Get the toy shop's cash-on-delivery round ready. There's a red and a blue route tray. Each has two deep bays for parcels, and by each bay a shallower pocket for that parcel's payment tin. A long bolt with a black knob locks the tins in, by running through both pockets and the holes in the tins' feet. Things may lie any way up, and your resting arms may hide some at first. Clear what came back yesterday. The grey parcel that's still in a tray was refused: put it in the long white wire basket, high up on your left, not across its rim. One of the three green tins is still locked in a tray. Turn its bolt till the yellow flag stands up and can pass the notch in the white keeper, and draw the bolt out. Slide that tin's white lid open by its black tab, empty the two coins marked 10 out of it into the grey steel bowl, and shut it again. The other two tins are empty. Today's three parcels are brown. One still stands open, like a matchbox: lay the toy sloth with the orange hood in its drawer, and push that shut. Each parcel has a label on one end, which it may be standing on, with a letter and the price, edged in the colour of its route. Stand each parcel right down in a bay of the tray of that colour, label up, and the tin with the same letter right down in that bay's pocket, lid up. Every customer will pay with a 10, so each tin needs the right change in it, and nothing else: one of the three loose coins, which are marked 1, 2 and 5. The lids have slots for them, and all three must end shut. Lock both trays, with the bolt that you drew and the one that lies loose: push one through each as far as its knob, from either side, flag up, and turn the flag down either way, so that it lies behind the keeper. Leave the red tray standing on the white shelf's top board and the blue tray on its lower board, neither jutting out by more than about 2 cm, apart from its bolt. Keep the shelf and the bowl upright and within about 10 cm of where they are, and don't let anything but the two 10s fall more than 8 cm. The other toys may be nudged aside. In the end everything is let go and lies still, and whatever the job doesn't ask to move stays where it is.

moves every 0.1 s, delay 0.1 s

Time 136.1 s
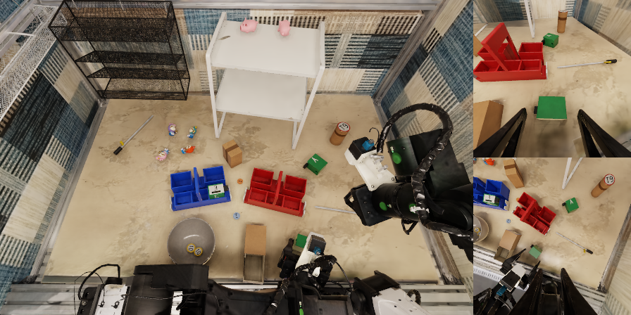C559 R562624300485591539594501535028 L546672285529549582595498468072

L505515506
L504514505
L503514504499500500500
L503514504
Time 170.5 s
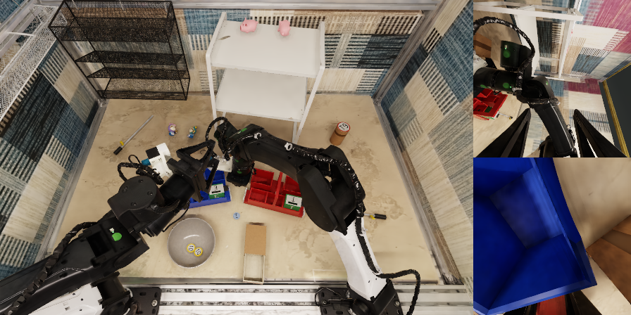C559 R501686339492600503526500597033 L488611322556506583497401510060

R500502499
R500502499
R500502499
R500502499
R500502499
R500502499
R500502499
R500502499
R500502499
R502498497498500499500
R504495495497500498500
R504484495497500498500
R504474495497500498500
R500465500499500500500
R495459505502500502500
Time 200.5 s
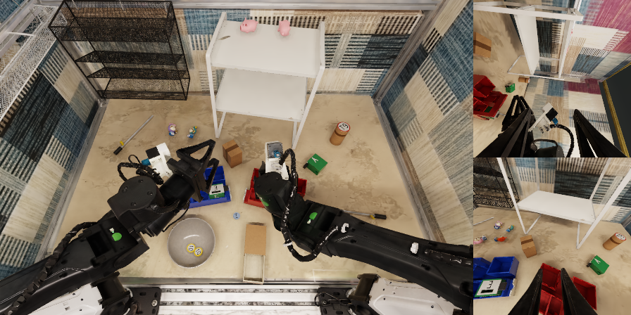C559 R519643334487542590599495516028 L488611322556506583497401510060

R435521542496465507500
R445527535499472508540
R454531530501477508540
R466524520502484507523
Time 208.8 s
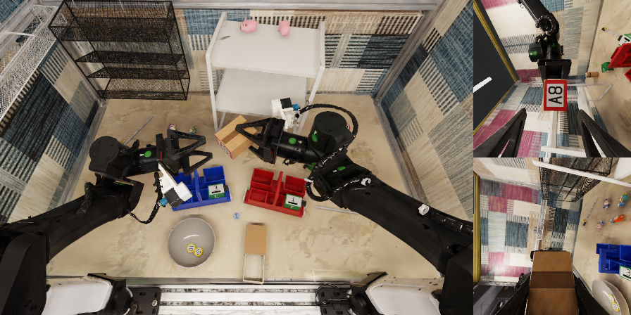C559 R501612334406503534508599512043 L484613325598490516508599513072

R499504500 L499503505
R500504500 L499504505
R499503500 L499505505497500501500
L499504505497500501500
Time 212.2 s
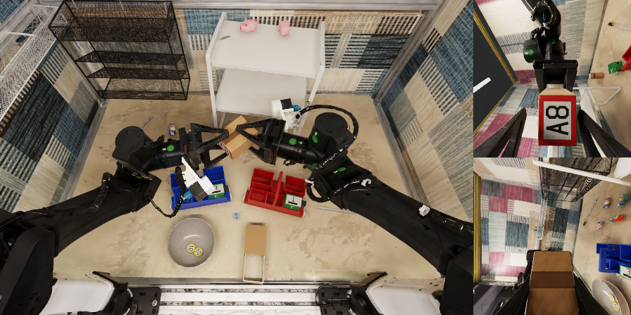C559 R501612334406504534508599512043 L496612328598490518508599514073

L504503500
L504503500
L504503500
L503503500499500499462
L502502501499499499462
L501500501500499499481
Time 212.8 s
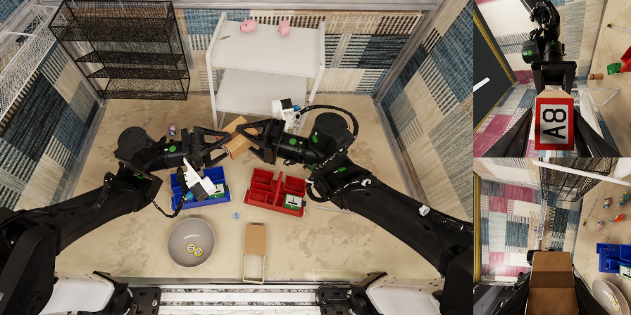C559 R501612334406504534508599512043 L497613328598490517508599512049

L500499500500499499492
L500499500500499499492
L500499500500499499492
hold
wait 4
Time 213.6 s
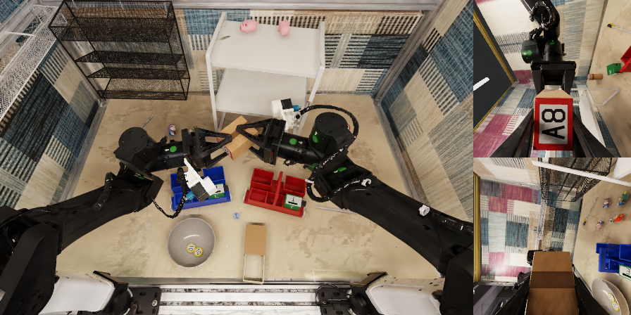C559 R501612334406504534508599511043 L497613328598490517508599512044

hold
hold
hold
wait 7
R500499501501500500515
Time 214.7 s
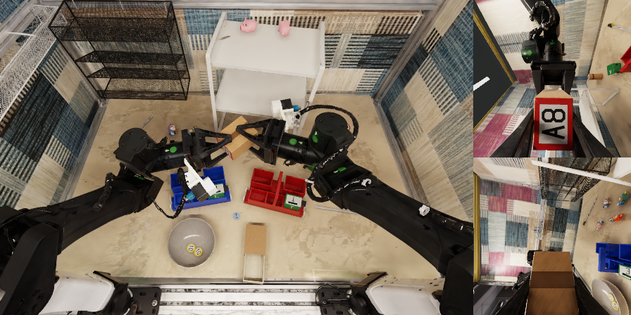C559 R501612334406504534508599512043 L497613328598490518508599512044

R500499501501500500515
R505501496500498500511
R509502491499496499500 L499504498500502502490
R525504482497495499500 L499505497500503503490
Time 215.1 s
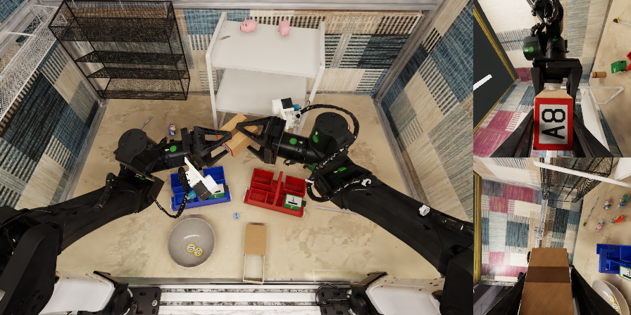C559 R501612334406503534508599512057 L497612329597487520510599513044

R540505474496493498500 L499505497500503503490
R556499465494493498500 L500504497500503502490
R561493460492492498500 L501503498
R560484459493493498500 L502515504490498505490
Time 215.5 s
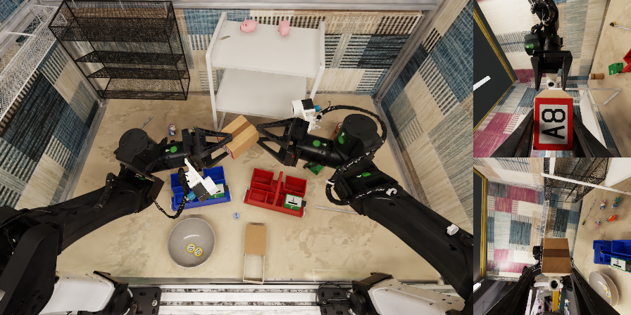C559 R517607329406502534507599513057 L498613327598489518509599512044

R558477461494493499500 L504528510480494510490
R545481472495496498500 L509541511468490515490
R533482483498498499500 L512545510461486519490
R515494488497497499500 L516544506457485521490
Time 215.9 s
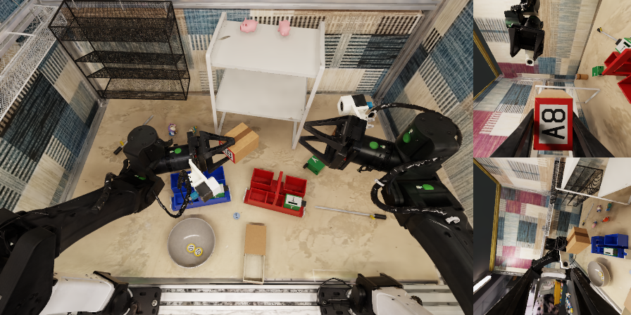C559 R535596323407501537508598516057 L500623330597506525497599487044

R505503489496496499500 L515544505455485523490
R501507491495496499500 L514545504453484523490
R501506492496497500500 L513547503451484523490
R501504493497497500500 L514554501449484524490
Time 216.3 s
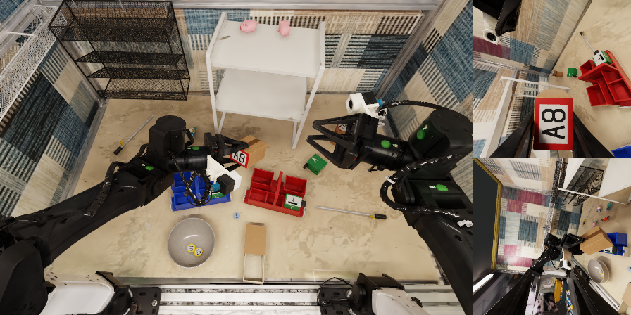C559 R536595322407502536508599515057 L506630331591532527483587454044

R501504494497498500500 L514558499448484525490
R501504495497498500500 L515553498450485524490
R500504496 L516547498453486522490
R500503498 L517538503463488517490
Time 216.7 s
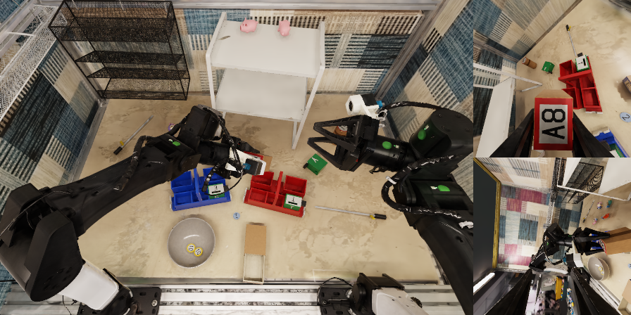C559 R537596321406503534507599513057 L514644333576564514476547415044

R500503499 L518532507472491512490
R500502500 L511526502482494508490
L506520499489497505490
L501514495494499503490
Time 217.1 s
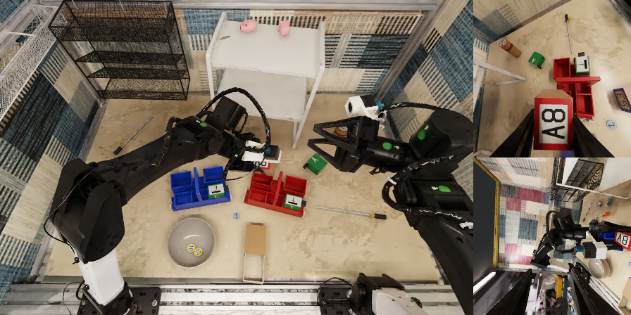C559 R537596321406503533507599512057 L518652336568573505479526406044

L502507497496500502490
L503506498
L503506498
L504506499
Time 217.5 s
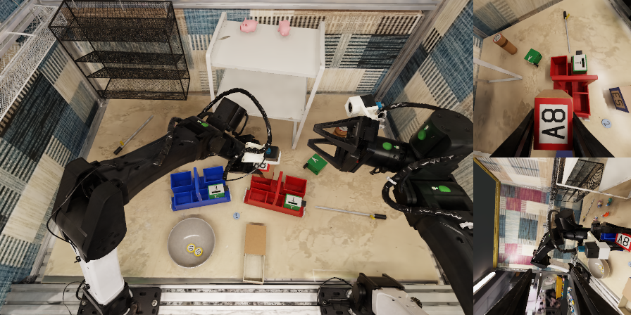C559 R537596321406503533507599513057 L517652335568574504479525405044

L504506499
L504505499
L502503499
hold
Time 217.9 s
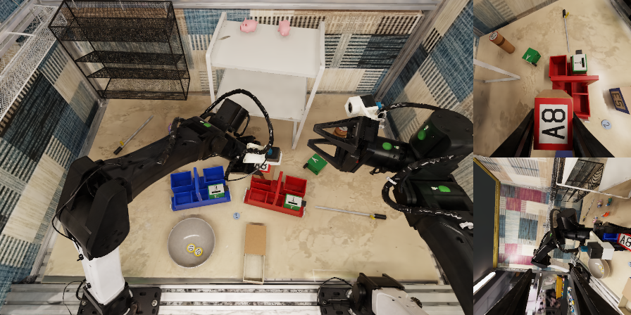C559 R537596321406503533507599512057 L518654335567574502478523405044

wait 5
L500500500
L501501500
L501503500501500500490
L501506500
L501509500
L501512500
L500516499
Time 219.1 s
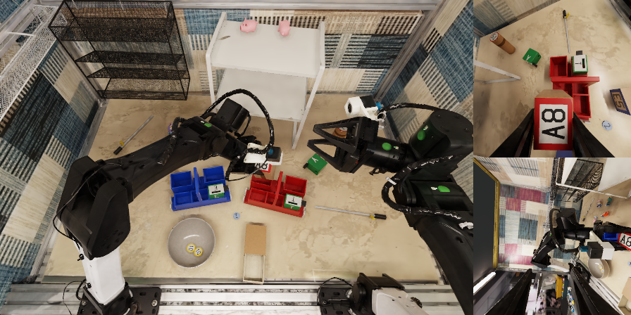C559 R537596321406503533507599512057 L519653336567574503478524405044

L499518498500500502490
L499517497
L499514497499500502490
L498511498
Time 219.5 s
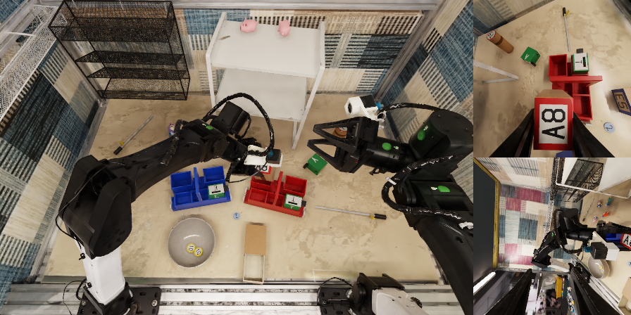C559 R537596321406503533507599512057 L519656335567574503478523405044

L498510498
L498509499
L498508499
L498508498
L498508499
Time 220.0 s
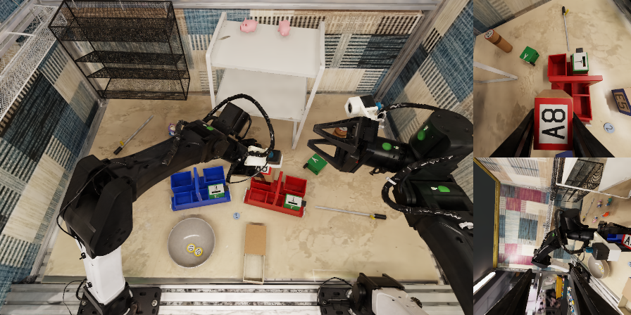C559 R537596321406503533507599512057 L519657335567574502478523405044

L498506498
L500502499
L500500497
L499498495
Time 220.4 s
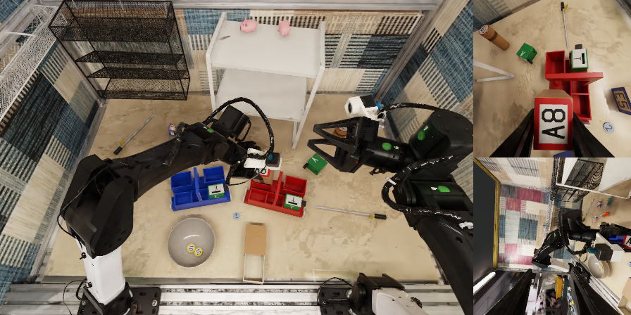C559 R537596321406503533507599512057 L518659334566575502478522405044

L499498494
L498497494
L498497494
L498497494
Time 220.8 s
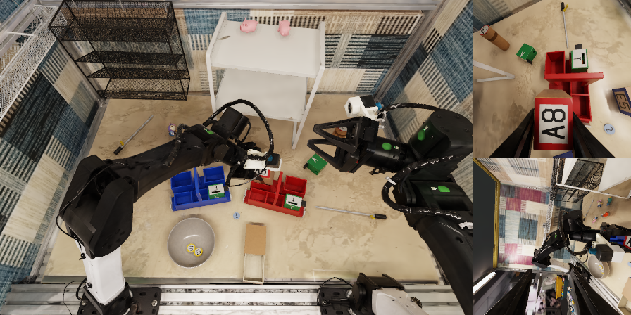C559 R537596321406503533507599512057 L518659334566575502478522405044

L497497494
L496497494
L494498495
L492498496
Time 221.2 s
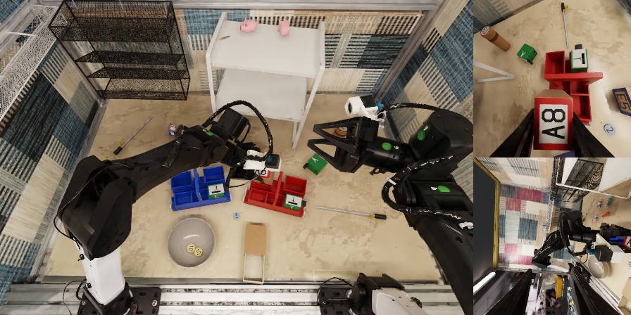C559 R537596321406503533507599512057 L518659334567574503478523405044

L492498497
L491498497
L491498497
L491498497
L491500497
L491501496498500503490
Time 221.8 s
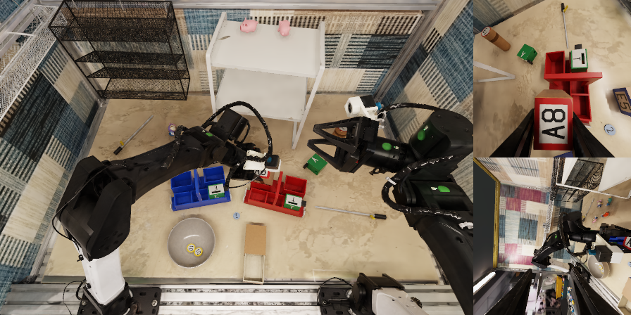C559 R537596321406503533507599512057 L518659334567574503478524405044

L493504495497500504490
L493507496495500506490
L492509496493499508490
L492512497491499510490
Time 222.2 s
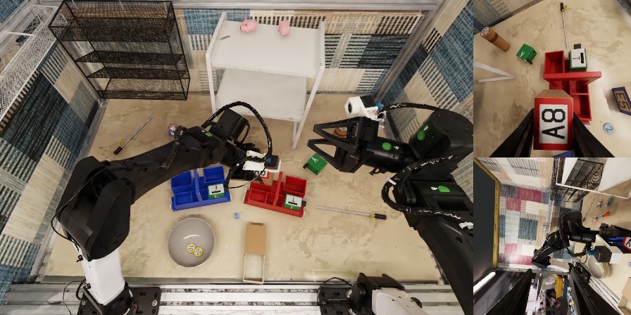C559 R537596321406503533507599512057 L517659333565576502478522405044

L495514499491499511490
L498515500490500511490
L499515500490500511490
L499517500490500512490
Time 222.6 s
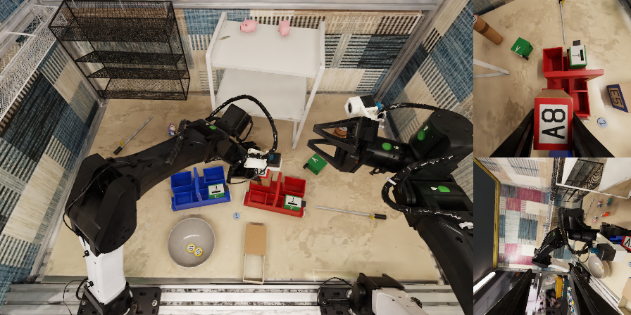C559 R537596321406503533507599512057 L517660334561580498477516404044

L499520500490500512490
L499522500490500513490
L501525501491500512490
L502524501492500511490
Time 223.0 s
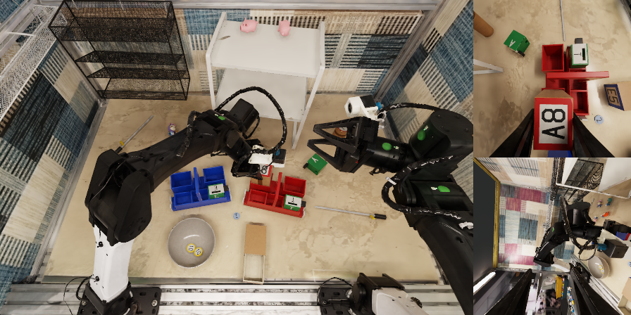C559 R537596321406503533507599512057 L519663335553585492476505403044

L503519502494500508490
L503515503496500505490
L503510503498500503490
L503509503
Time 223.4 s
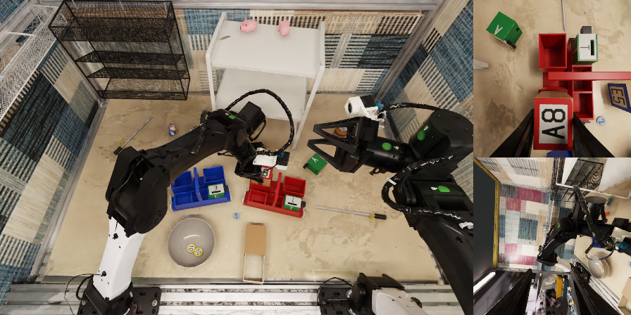C559 R537596321406503533507599512057 L519668336547587488476500403044

L504508504
L504510504500500500490
L504510504
L503511503
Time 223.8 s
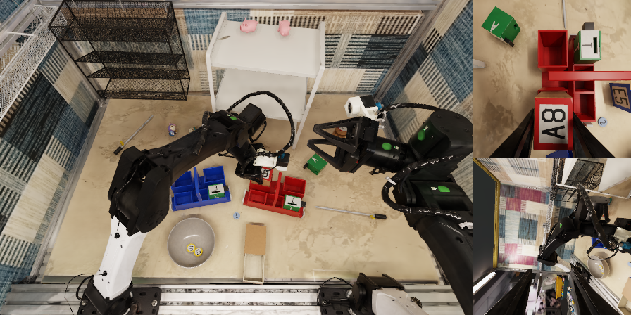C559 R537596321406503533507599512057 L519669336547588488476500403044

L502512502
L502511502
L502508502
L502505503
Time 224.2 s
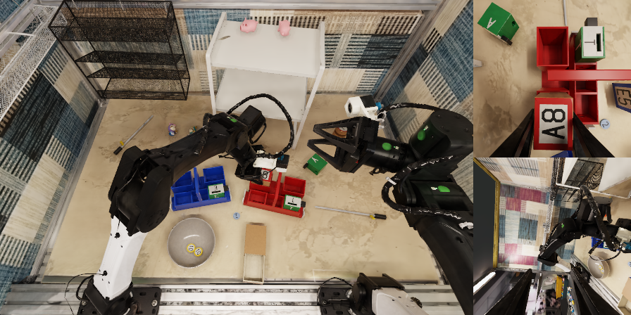C559 R537596321406503533507599512057 L519671336547588488476500403044

L502505502
L502505502
L502505502
L502505502
L502505502
L502503502
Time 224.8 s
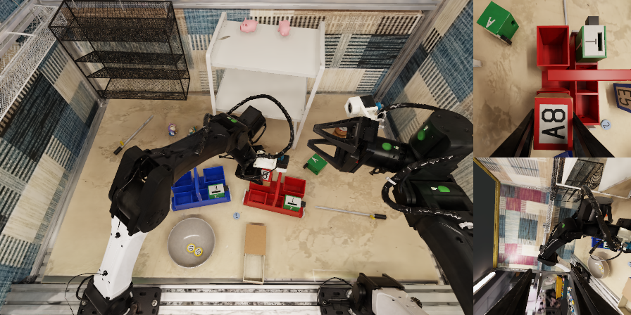C559 R537596321406503533507599512057 L519672336547588488476500403044

L502501502
L502500502
L502500502
L501500501
L501500501
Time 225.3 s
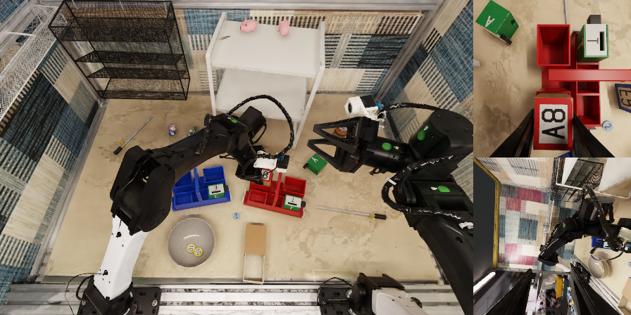C559 R537596321406503533507599512057 L520672336547588488476500403044

hold
hold
hold
hold
R503507509506504495500 L500500500499500500514
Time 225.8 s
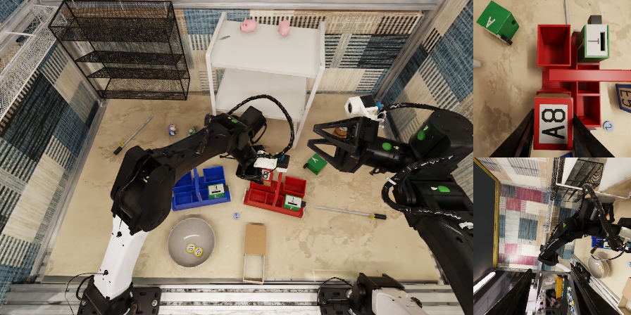C559 R537596321406503533507599512057 L520672336547588488476500403044

R506515519511508491500 L500500500499500500509
R513531536516512482500 L496497497498501501505
R519543549519516475500 L490493494497501502500
R525554556520516468500 L484482495497501503500
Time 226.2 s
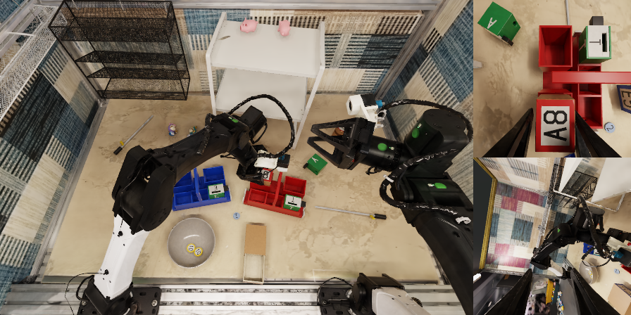C559 R539604328409510541520595522057 L520672336547587488476499403052

R529557555522515463500 L479470497497501502500
R532559549521510458500 L480464501499501501500
R534562543520506455500 L482461506501500499500
R536565535517500452500 L486468502
